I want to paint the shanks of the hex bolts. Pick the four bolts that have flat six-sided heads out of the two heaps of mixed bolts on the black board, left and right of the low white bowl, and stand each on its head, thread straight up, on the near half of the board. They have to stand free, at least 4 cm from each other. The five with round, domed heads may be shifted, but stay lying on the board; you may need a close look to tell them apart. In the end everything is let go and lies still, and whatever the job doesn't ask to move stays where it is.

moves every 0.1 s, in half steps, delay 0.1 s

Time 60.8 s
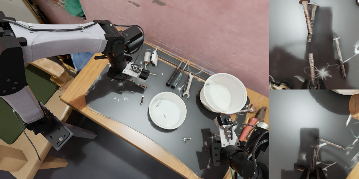C570 R574644248510595530599489503012 L487646314511599491468495405013

R493470462504550491500 L456496505507478493500
R489474455504558491500 L458516502505482496500
R492472457505562489500 L471528505505488496500
R492474454505564489500 L492532509506494494500
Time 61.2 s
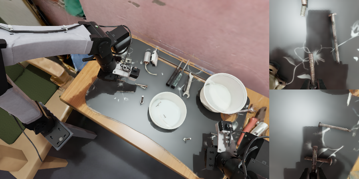C570 R571644243516595526598489482012 L480647313512599492475495403013

R494474451505566489500 L499532509506496494500
R493476448505566489500 L502528508506496494500
R494478446505566489500 L503528507505496496500
R494496446503558488500 L501524506
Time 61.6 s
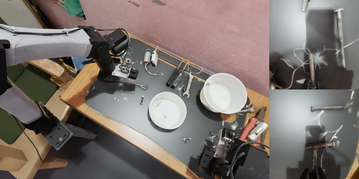C570 R568644237523595521589488457012 L480650314514599494475498403013

R497506450503548488500 L499520504
R500508457503536488500 L498518503
R508504477506526487500 L496518499
R515498495511518486500 L494518498
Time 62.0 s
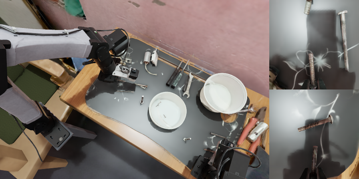C570 R565649229525596512581487443012 L481651315515599495476499403013

R516496505513512484500 L493516500
R517496506510510485500 L496510502
R517492506510508485500 L498504503
R516494505507508485500
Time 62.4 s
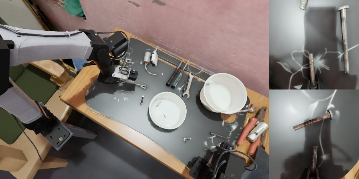C570 R566651230526595515580488441012 L480652314515599495477498403013

R513500502504508486500
R514504500503508488500
R514502500503508488500
R514496500503506488500
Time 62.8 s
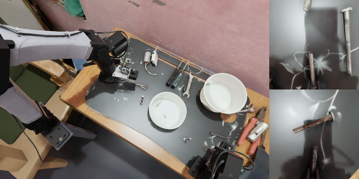C570 R566653230527595516579487441012 L481653315515599495477499403013

R511494498503506488500
R512494496502506489500
R510494495502506489500
R510492495500506488500
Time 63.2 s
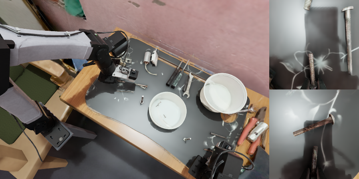C570 R566653231528595517579487440012 L480653315515599496477499403013

R509492494501506491500
R509492494500506493500
R506494494501504496500
R505494496
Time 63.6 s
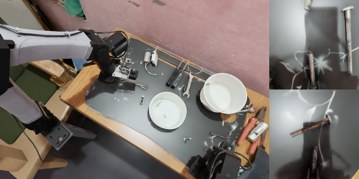C570 R567653230531594516578485439012 L480653315515599496477499403013

R502494497
R501494498
R500494500
R501494503
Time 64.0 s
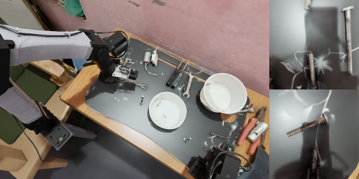C570 R567653230532594515577484438012 L480653315515599496477499403013

R501494503
R499496502
hold
hold
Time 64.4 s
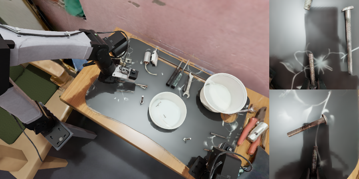C570 R567653230532593516577484438012 L480653315515599496477499403013

hold
hold
hold
R499498504
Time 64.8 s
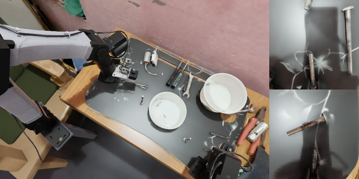C570 R567653230532594515577484438012 L480653315515599496477499403013

R499498504
R499498504502500501515 L501500498500500500515
R501498503500500500515 L501500498500500500515
R499498504502500501510 L500500500500500500510
R499498504
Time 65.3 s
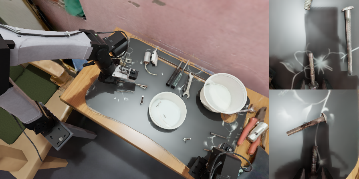C570 R567653230532594515577484438026 L480653315515599496477499403027

R501498506
R499498504
R499478504 L500488500
R499460504 L501476498
R501454506492500512500 L503460499502500504500
R499462502483502522500 L508444503507500507500
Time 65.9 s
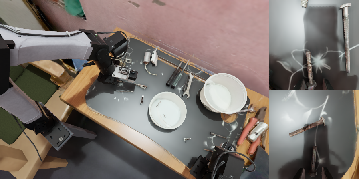C570 R568647232532593517577485438026 L479652314512599494477497403027

R498480499473502535492 L523440508513500513491
R498504489463500543492 L533444507516498520491
R493518486457498548495 L537458502516496527495
R488516485457496551500 L531480501514494533500
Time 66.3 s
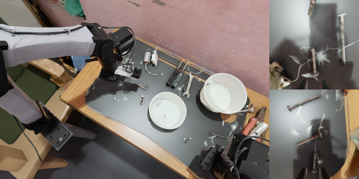C570 R571641236521597510576490436019 L483645315507600500476501403019

R484514487459496552500 L523494501514492538500
R485512486459494552500 L521494501515492539500
R480520480459494552500 L513500502514494538500
R477526473458494549500 L504508501511494534500
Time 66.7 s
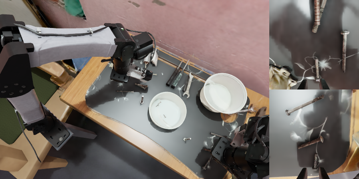C570 R575641240500600494576496436019 L490644315489599507477504403019

R471526467463494543500 L493510500508494529500
R470526466471494534500 L490508501504496519500
R471526464475494527500 L494504501504498512500
R474528466479496522500 L499504502502498508500
